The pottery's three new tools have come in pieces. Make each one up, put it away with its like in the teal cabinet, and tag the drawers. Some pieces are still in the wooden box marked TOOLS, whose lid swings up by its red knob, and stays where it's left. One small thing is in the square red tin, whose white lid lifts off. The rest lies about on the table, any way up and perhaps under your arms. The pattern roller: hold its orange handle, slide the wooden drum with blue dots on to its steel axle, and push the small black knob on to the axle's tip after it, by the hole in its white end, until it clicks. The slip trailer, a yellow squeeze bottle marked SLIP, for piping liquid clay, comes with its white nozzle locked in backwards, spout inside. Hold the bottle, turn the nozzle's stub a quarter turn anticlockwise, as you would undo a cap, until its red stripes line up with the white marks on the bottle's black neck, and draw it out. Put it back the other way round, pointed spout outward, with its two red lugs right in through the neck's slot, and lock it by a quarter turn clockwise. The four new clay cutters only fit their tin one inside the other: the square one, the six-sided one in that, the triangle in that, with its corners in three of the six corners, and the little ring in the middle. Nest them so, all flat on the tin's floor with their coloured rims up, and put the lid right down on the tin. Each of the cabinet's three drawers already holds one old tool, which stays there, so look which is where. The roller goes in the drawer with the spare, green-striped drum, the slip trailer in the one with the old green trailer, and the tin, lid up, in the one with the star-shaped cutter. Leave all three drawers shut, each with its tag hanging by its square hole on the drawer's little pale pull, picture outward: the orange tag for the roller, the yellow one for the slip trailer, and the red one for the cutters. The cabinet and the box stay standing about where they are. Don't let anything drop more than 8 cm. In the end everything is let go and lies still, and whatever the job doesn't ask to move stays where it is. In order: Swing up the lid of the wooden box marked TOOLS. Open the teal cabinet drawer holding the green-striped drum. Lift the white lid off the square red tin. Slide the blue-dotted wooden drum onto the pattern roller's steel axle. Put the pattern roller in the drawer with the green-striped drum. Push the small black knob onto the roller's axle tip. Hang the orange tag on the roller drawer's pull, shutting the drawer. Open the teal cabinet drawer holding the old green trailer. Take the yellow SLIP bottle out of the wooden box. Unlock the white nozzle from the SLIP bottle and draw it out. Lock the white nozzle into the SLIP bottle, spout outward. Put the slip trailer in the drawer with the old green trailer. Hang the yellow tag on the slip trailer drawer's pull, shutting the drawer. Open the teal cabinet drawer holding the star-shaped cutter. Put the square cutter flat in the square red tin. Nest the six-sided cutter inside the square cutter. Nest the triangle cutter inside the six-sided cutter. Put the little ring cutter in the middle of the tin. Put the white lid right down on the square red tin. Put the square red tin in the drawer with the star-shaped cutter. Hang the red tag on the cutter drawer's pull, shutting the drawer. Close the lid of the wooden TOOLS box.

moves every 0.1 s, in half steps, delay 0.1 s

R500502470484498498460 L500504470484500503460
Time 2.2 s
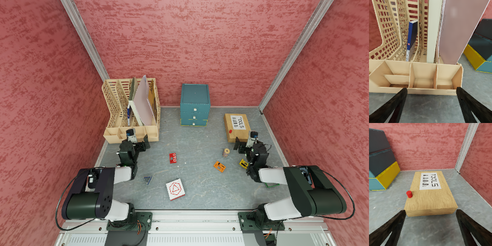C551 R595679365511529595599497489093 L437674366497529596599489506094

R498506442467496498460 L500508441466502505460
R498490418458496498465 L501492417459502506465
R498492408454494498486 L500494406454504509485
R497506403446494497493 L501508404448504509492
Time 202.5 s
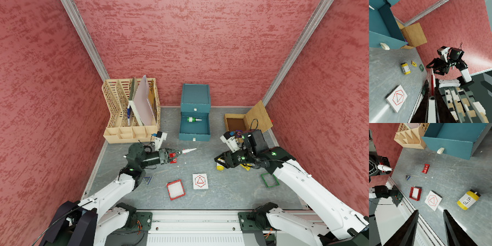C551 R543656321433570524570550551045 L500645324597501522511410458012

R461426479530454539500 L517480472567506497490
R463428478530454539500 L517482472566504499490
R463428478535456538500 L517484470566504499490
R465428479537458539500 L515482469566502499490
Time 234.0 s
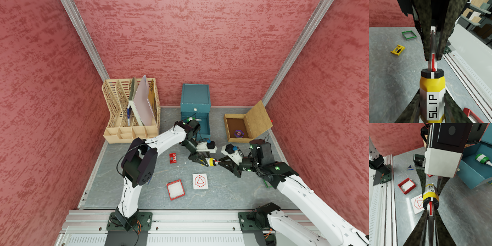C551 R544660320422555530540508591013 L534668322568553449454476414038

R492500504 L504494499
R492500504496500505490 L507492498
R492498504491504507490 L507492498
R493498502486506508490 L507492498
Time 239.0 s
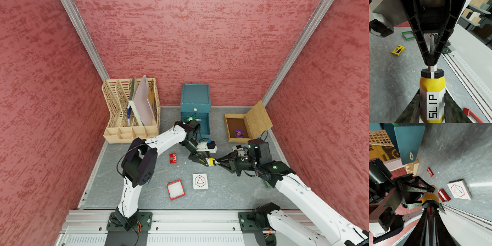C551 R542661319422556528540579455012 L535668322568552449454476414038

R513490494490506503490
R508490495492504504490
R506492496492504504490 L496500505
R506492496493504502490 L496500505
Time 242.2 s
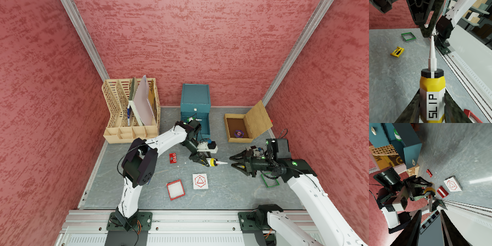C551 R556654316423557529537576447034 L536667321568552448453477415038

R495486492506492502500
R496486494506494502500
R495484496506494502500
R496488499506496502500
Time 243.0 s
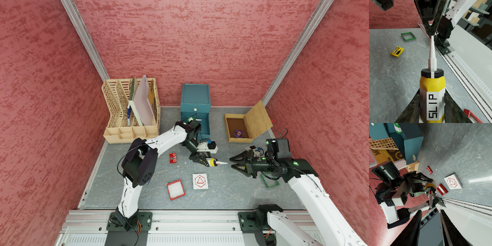C551 R555652314421556527538578450034 L535667321568552448453477415038

hold
R512506496507500488500 L484490522508496514490
R524510494513498477500 L465480543513490528490
R537510492518498468500 L459466566522484532490
R544510495520498463500 L457462582527482531490
R544512497518498464500 L459474570521482529490
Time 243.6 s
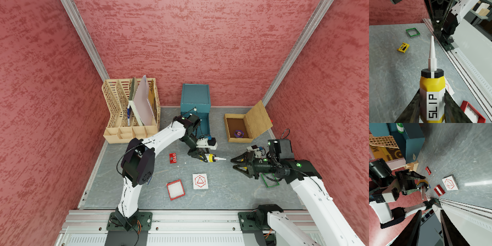C551 R557652313425560529545578457034 L533663327566561456458481411038

R546512498518498462500 L461480571521480529490
R548510496517498459500 L464490576519478530490
R544510497515500465500 L468498569516480527490
R546508498516498463500 L467502578518476526490
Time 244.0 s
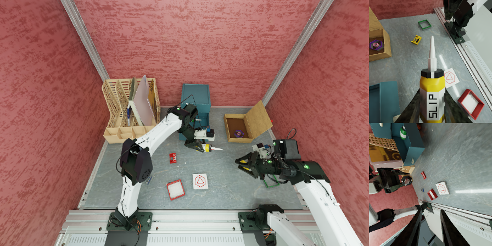C551 R562651312434567534558574466034 L528657338562573471467490406038

R549510499515498459500 L463504582519474528490
R543508499513498464500 L469504572517476523490
R548506498514498462500 L469500580519474524490
R552508498513496458500 L463502582521470525490
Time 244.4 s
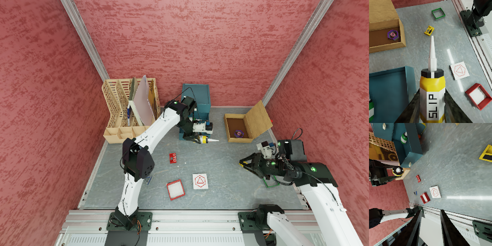C551 R568651312443573539569568474034 L524655348556581485477498403038

R545506499511498464500 L471502573518474521490
R548506498510496461500 L467502579520470520490
R550506497511496459500 L464500587524468522490
R545506499507498464500 L470502576521472518490
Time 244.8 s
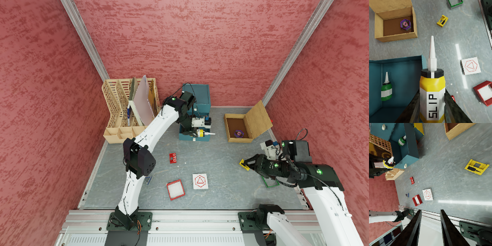C551 R573650312454578543580558481034 L521654358550587499487506401038

R548504498508498460500 L469502585524470517490
R552502498508496456500 L468504593525466518490
R548502498507498462500 L473504584522470515490
R552502498506496460500 L472510588525468513490
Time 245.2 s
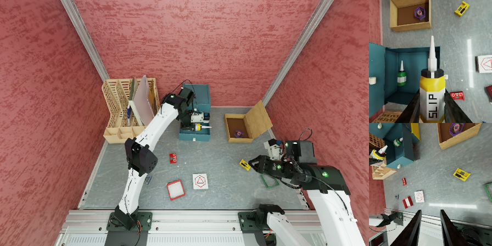C551 R578649311465582546589545488034 L517653368542590514498516401038

R553502496504496459500 L473514586525470513490
R546502498504498465500 L480512578522474510490
R546500498502498465500 L481518574520476509490
R544500497502498465500 L483520570519476507490
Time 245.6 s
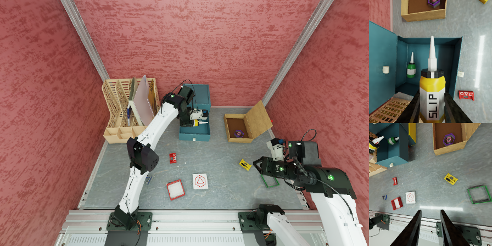C551 R583648311476584549595531493034 L514655375535591524506524403038

R543498499502498467500 L483514564519478505490
R543500499502498467500 L487510553516482504490
R541500498501498468500 L491504542514486503490
R539500497500498470500 L495496537513488500490
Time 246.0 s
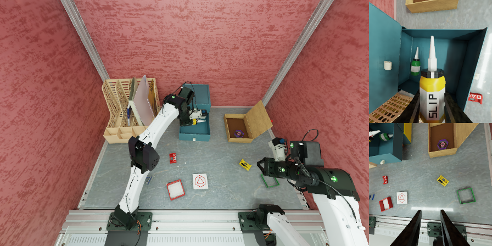C551 R588647310486585550598518497034 L512658380530591530510528405038

R537498499500500470500 L497496533511490500490
R530500498500502477500 L498498529509490499490
R530500498500502477500 L498498529509490499490
R530498498500500477500 L499498527509492499490
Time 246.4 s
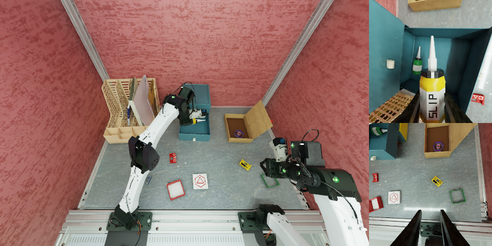C551 R591647310493586550600508500034 L512658381529590532512530405038

R528498500499500480500 L499496521507494498490
R521498501499502485500 L500494513
R516500502500504489500 L500494506
R516502502499504491500
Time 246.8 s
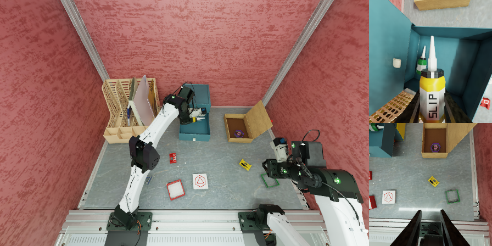C551 R593646310497586551600503502034 L512658384528589535515532407038

R515502501498504493500
R512502502498504493500
R510502502499504496500
R508502501
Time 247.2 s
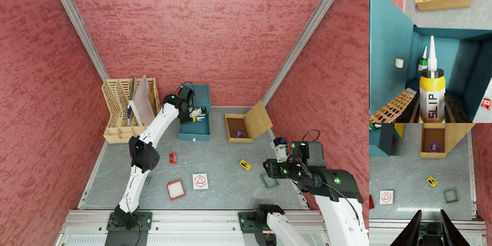C551 R594646310499586551600500501034 L512657384528589536515533407038

R504502501
hold
hold
hold
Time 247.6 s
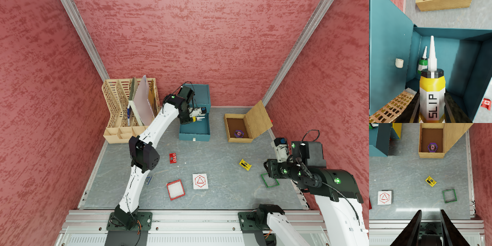C551 R595646310501586551600499501034 L512657384528589536515533407038

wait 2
L504516499
L508530501
L509546499495502502490
L507544498495502502490
L509536503497502501490
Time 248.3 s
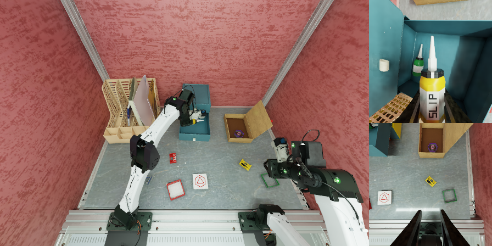C551 R595646310501586550600499501034 L512663384527590534515530406038

L509546503495502502490
L508540501495502502490
L507542498492502504490
L505538498495502502490
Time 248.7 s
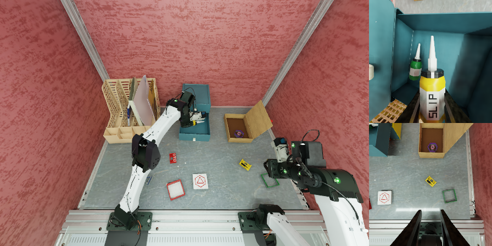C551 R595646310501586550600499501034 L512668385526591532515529405038

L505536498495502502490
L505526498
L507524498
L505524498495502502490
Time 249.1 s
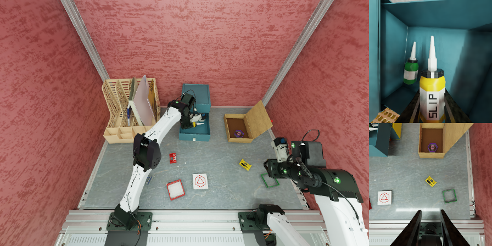C551 R595646310501586551600499501034 L513672385525592530514528405038

L506528496495502502490
L506528496495502502490
L504522495
L504516495497502501490
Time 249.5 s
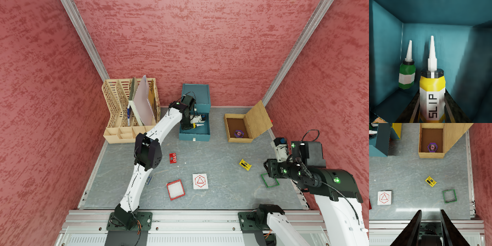C551 R595646310501586551600499500034 L513676386524593529514526405038

L504516495
L505512493
L505512493
L505512493
L503512492
L502512494
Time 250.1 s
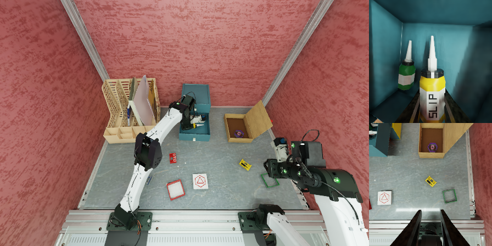C551 R595646310501586551600499500034 L513676386524593529514526405038

L502510494
L501504496
hold
L499500497497500501514
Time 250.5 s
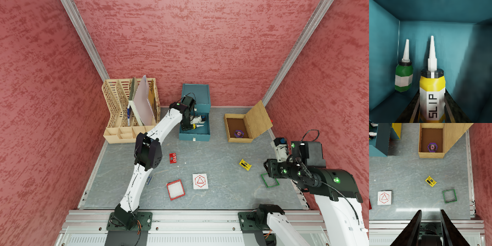C551 R595646310501586551600499500034 L513677386524593528514526404038

L499502496497500501511
L499500496497500501510
hold
hold
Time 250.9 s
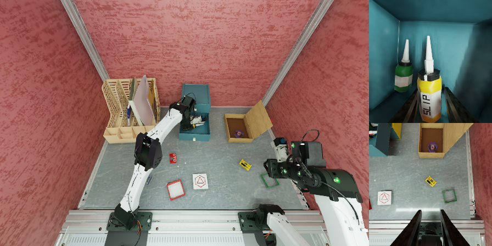C551 R595646310501586551600499500034 L513678386524593528514526404048

hold
hold
hold
hold
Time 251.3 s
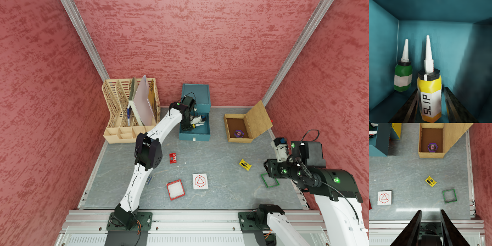C551 R595646310501586551600499500034 L513677386523593528514525404048

hold
hold
R500512511493512506540 L497480497503500499500
R499526519489524513540 L496460494503500497500
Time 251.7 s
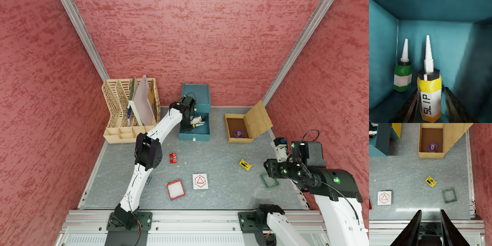C551 R595647310501586550600499500043 L513677386523593528514525404048

R496544528482532519529 L493442489506500496500
R495554532477538521510 L494422487508500495500
R492552533477536521505 L496394492517496489500
R492550533478536520500 L497366497523494485500
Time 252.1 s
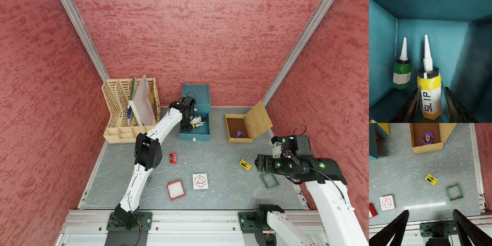C551 R595654314500592539599506484081 L512676384523594527514524404048

R491536524484528515500 L497366501523492483500
R490538522484528513500 L478384485520478482500
R488538521483530513500 L455408465514466480500
R489536517483524511500 L456434463511468483500
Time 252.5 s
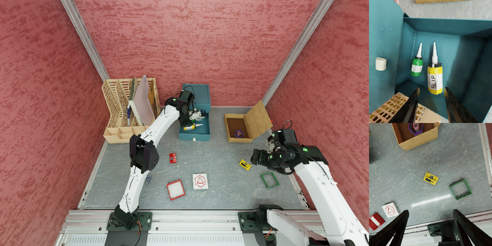C551 R594662318500596528594510467081 L510664382526591533519528406048

R490538516481524510500 L454436468513464483500
R490534516481524510500 L451444478514462484500
R488538515479526510500 L437460464507460488500
R487540517479526510500 L430460457507458488500
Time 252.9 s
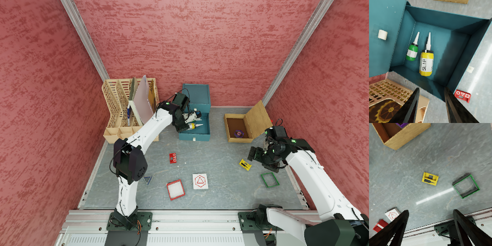C551 R594669321499599517588509454081 L503660372525590534534525409048

R487536519480528508500 L430456457509458486500
R489532519480526508500 L435456457509458486500
R490534522481524506500 L435458457511458487500
R488532526483522505500 L433462456509458488500
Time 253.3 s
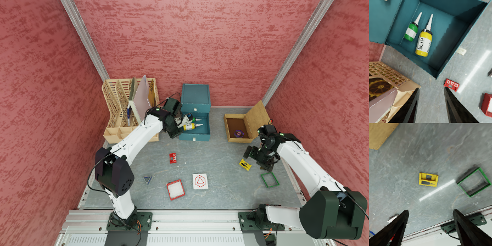C551 R593677323498600504581505442081 L493657363522591536550521416048

R490530526484520503500 L435468457508460490500
R489536517486516503500 L433468456508460490500
R490540511489510502500 L431472451506458489500
R490542503490506503500 L431476449505460491500
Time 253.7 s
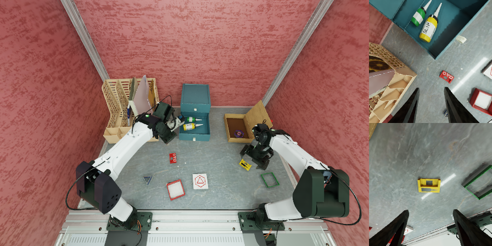C551 R592684327497600497575500434081 L485655354520590539564518426048

R491530495491504501500 L430476447505460491500
R491516490491502501500 L428480442503460491500
R493504491 L430484442503460492500
R493500489 L428484440503460492500
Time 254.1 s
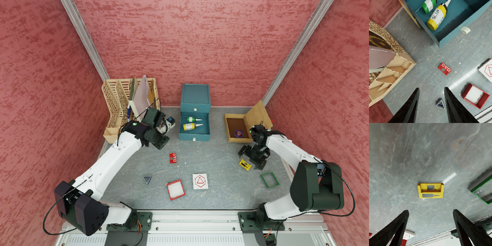C551 R592689329496600495573499432081 L477652346518589541575515436048

R494500487493498502500 L429486438501460492500
R494500487493498502500 L430490440500462494500
R494500487493498502500 L429490438500462494500
R496500488494498500500 L430492434500462494500
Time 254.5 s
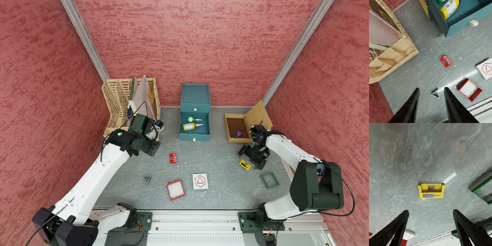C551 R591689329496600495573499432081 L466650336514589543587510451048

R497498490 L434496437500464494500
R498498493 L432494435500464494500
L433496433498464493500
L440498437498468493500
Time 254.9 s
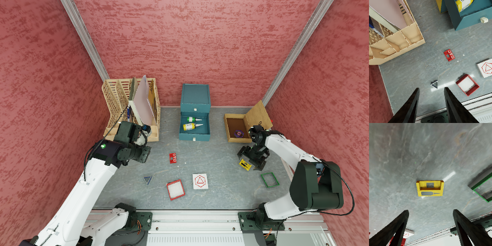C551 R591689327496600492574498432081 L456648327510589545594506467048

L442498438500470494500
L449500443501472492500
L453500449501476492500
L466502460500482494500
